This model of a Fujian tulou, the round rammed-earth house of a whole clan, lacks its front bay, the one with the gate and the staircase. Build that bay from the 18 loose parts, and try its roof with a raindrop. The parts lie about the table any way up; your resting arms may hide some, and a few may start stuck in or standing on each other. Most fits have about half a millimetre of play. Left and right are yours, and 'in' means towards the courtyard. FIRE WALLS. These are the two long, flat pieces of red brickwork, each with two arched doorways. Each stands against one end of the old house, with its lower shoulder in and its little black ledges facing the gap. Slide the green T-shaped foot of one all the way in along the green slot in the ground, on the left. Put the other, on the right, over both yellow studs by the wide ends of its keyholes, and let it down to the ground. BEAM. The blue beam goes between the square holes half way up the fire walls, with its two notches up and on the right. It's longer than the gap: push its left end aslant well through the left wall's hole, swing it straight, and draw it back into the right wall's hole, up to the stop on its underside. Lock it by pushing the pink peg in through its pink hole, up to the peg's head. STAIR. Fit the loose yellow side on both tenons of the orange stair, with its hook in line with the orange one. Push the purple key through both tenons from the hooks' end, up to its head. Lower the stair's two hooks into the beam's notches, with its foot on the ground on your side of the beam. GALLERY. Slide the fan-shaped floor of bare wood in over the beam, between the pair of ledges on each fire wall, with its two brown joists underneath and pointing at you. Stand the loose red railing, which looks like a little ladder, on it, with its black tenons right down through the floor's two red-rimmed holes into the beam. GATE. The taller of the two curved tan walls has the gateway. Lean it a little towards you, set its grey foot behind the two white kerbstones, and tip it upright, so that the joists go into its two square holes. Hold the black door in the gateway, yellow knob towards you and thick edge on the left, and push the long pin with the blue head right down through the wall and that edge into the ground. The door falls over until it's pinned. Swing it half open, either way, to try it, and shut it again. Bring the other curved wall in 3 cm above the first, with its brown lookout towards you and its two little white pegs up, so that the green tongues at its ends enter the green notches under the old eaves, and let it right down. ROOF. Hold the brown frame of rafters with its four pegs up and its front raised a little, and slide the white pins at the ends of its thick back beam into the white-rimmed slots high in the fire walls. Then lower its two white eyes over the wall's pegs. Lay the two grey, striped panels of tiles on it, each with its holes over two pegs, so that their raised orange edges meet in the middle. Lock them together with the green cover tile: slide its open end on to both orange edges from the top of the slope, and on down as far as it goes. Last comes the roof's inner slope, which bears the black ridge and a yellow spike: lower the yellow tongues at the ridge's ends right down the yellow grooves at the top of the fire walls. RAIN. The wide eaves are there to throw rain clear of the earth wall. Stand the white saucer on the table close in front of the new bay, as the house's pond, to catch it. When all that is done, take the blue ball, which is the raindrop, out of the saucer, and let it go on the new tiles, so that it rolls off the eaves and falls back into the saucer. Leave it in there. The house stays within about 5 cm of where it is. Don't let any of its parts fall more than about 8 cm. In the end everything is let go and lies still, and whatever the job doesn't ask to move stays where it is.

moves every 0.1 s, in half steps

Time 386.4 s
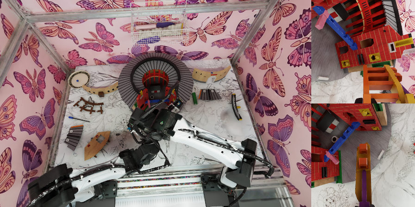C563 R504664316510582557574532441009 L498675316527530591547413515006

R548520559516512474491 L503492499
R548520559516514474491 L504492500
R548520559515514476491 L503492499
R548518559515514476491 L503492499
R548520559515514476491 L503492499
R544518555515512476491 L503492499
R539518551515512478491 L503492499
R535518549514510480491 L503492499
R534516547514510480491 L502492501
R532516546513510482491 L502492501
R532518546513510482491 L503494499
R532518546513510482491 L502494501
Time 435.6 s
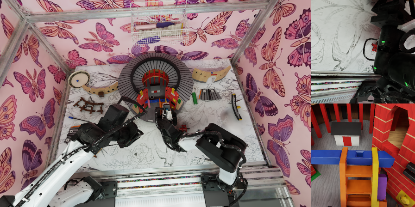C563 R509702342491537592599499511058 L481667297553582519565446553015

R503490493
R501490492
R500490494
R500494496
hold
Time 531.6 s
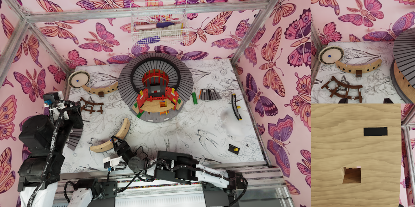C563 R443698301433498574503400500061 L420632319494535594600500506033

R516498480
R521500478
R522496481
R523488483
R517484489
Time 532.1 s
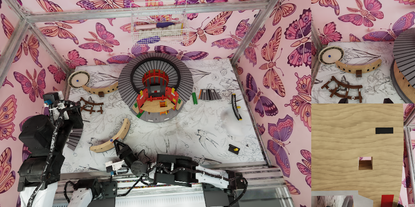C563 R446701296432499574501400500061 L420632319494535594600500506033

R517482489
R514476490
R518478487
R516474487
R516472487501500503500
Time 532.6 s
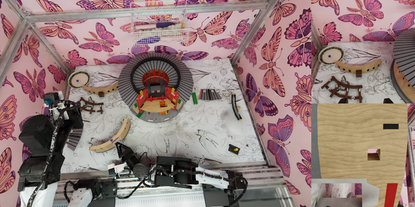C563 R449703294432500574500400500061 L420632319494535594600500506033

R512470492
R508466496
R503462499502500507500
R502464501502500507500
R502468501
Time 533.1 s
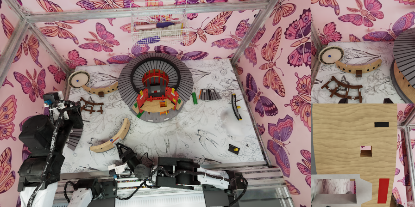C563 R450700293432499574501400500061 L420632319494535594600500506033

R502482501
hold
R500506500
R500506500
R500506500
R500506500
R500506500
R500504500
R500506500
R500504500
R500504500
R520486503 L510520491490510505500
R541468505 L520542482479520509500
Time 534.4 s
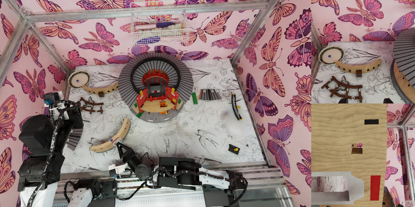C563 R452699293432500574500400500061 L421632319495536593600501505033

R559446507 L527560474470526512500
R561420508500500506500 L531572469465530513500
R548428509499500508500 L528564472468528511500
R550436510500500506500 L529570468465530513509
R552444509 L530576464460532515509
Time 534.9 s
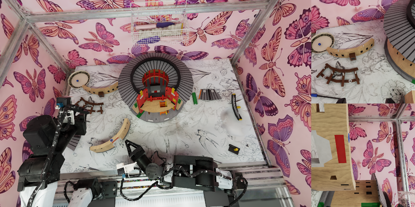C563 R464687294433499574501400499061 L425641315505550586599508490039

R538464506 L534584461456536515505
R516474504 L534586460455538517500
R497494501 L535586458456538515500
R496504499 L536586456454538515500
R496504499 L538586455454540515500
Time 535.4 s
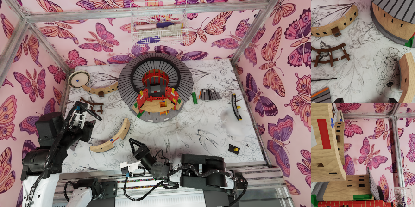C563 R468683294433498575502400499061 L429656310514571569594512469041

R496504499 L539584453454540515500
L538582450456540515500
L538584450454540515500
L534586449454538515500
L529584451454534515500
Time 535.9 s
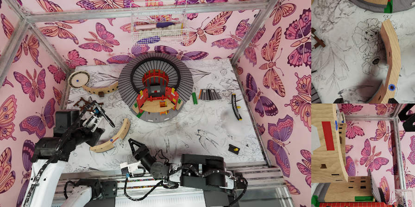C563 R467684294432499574501400500061 L436668305520586547583511445041

L519568456463526512500
L514562456466522511500
L512558457469518510500
L514558458469518510500
L511554459469514508500
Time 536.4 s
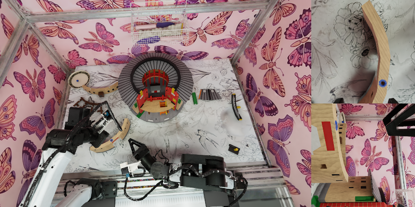C563 R467684294432499574502400500061 L439675303520592534575508434041

L508546460472512507500
L506542462474510505500
L506542462474510505500
L507542460474510505500
L507542460474512505500
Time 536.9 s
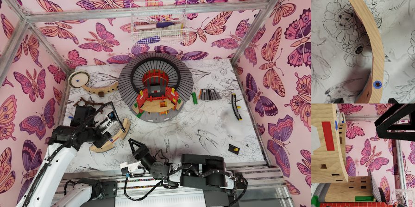C563 R467684294432499574502400500061 L441679302520594527572505430041

L504538461476510506500
L501534462479508505500
L499530463482506504500
L498526465482504504500
L498524465482504504500
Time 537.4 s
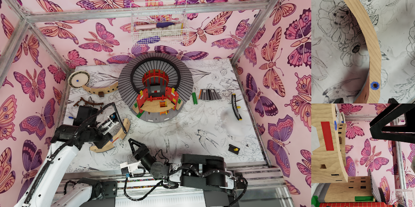C563 R467684294432499574502400500061 L442681301519595525570504429041

L497524467482504502500
L499522468482504502500
L500520472484502503500
L500514478489502500500
L500508487
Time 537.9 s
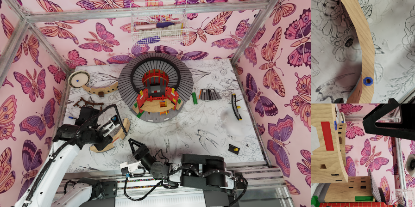C563 R467684294432499574502400500061 L441683297518597518569501427041

L500502494
hold
hold
L501496503
L501496503
L501496503
